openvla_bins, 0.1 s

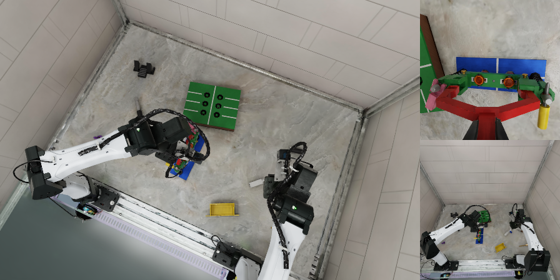R 212 129 820, 3 -17 98, -100 -6 2, 30. L -98 30 853, 32 16 93, -41 91 -2, 15. Camera 1012, 0 -26 -97

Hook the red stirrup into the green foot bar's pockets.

128 128 128 128 128 128 81 128 128 128 128 128 128 0
